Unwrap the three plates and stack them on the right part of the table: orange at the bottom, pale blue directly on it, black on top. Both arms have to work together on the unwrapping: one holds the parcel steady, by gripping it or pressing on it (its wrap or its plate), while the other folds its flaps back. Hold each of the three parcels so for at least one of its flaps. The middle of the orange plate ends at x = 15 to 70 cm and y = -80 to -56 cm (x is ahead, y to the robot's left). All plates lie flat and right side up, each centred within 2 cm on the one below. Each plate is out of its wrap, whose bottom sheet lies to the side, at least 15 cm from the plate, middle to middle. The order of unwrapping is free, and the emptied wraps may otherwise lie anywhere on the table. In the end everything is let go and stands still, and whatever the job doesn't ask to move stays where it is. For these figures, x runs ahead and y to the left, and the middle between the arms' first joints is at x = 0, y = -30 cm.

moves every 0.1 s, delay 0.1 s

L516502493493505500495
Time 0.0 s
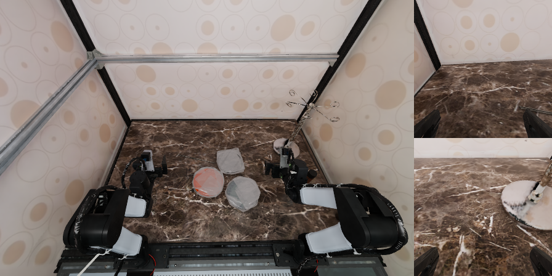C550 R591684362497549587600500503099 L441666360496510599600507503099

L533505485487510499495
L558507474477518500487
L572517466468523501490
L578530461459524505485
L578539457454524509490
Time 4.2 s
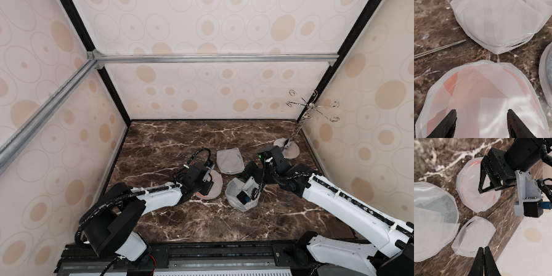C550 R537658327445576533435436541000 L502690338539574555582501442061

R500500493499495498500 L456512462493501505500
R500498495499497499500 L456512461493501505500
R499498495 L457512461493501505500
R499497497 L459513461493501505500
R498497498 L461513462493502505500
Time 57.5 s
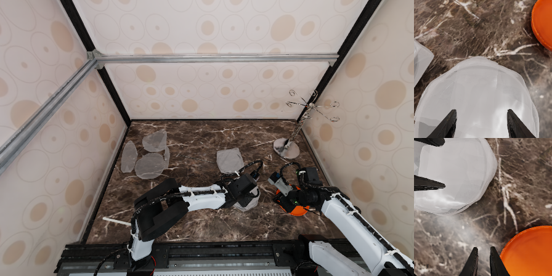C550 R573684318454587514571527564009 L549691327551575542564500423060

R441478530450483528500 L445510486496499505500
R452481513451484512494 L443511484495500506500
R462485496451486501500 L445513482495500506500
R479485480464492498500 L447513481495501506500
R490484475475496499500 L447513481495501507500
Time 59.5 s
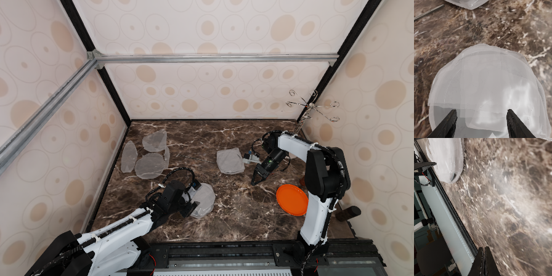C550 R556679329444568453554573541000 L490690317550574546566502425060

L493499486493502506500
L494482488493502505500
L494466490495501504500
L492459494490491494500
L493452502487480482500
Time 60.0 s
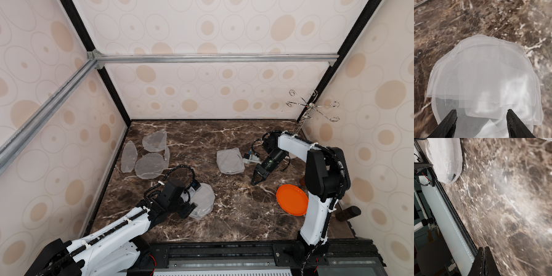C550 R556679329444568453554573541000 L488685314546579540566500425060

L491459508479468471507
L491466509474461464507
L494469509470459460512
L497466511469459457509
L499464512468461456513
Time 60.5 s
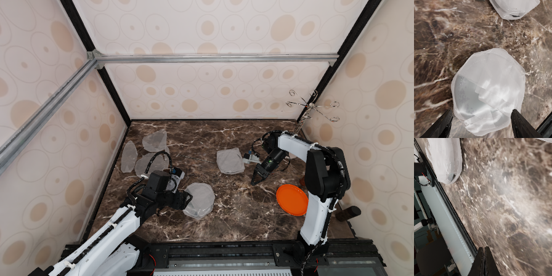C550 R555679329444568453554573542000 L480678317552576540585455473075

L500462513467463456509
L503463512472470461517
L504466510476476466513
L507471506486486477507
L508474505494493485500
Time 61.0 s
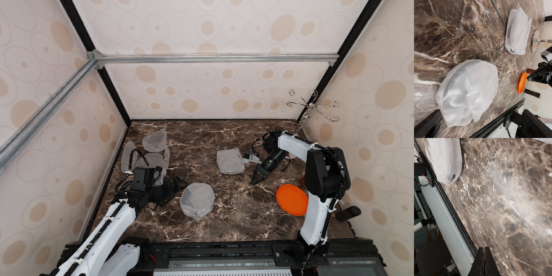C550 R555679329444568453554573542000 L477673320564567538560426529096

L508476505500498491500
L506478506503499494500
L505478507504500495500
L505479507505500496500
L504482507505501497500
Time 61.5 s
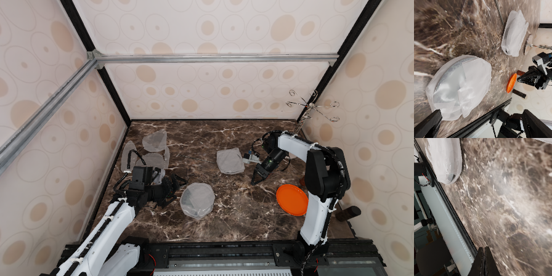C550 R555679329444568453554573542000 L478670321567564537555423533096

L503489504504501498500
L502494502
L501497501
L500498501
L500499502
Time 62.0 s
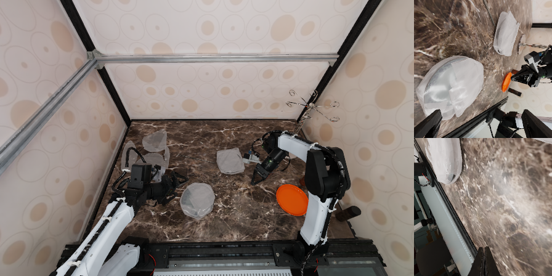C550 R555679329444568453554573542000 L479667321569562538553421531096

hold
hold
hold
hold
hold
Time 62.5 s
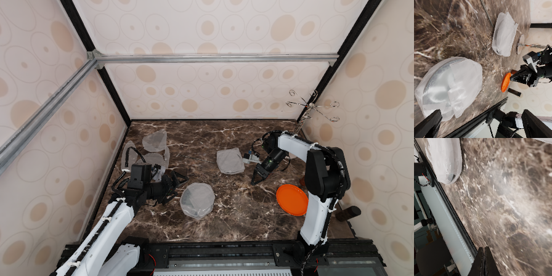C550 R555679329444568453554573542000 L479667322569561539553421530096

L507507503
L514512507
L519521510499500500500
L519530511
L510534509498497502500
L503532507500496502500
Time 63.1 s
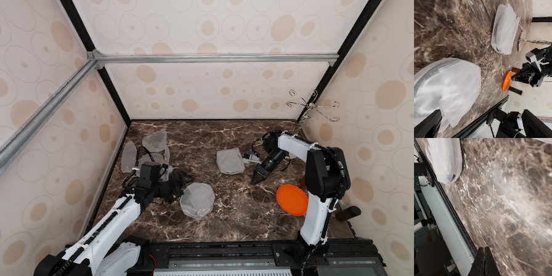C550 R555679329444568453554573542000 L486673324571561535554421529096

L497528506501496501500
L497528504501496501500
L497521503501497501500
L497513502
L497506502501497501500
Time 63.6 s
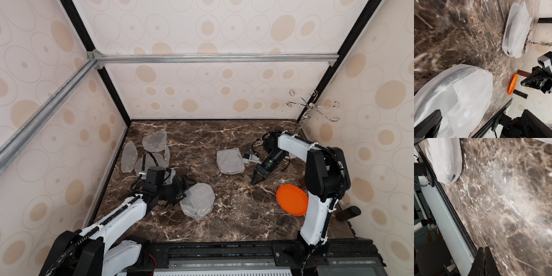C550 R555679329444568453554573542000 L487681325571560536553420528096

L497507500
L501508502498498502500
L504509504497498502500
L509509507497498502500
L512504511
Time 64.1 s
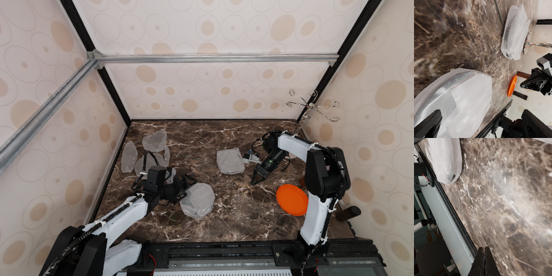C550 R555679329444568453554573542000 L488682326571561536554421529096

L513498515
L512497516501497501500
L511489515500497501500
L511481515500497501500
L515471520500497501500
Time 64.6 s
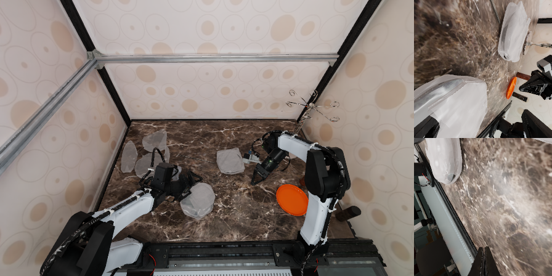C550 R555679329444568453554573542000 L494679331571560537553420528096

L519469522499497502500
L528471522497497502500
L534475521495497503500
L541486521494497503500
L544494522494496503500
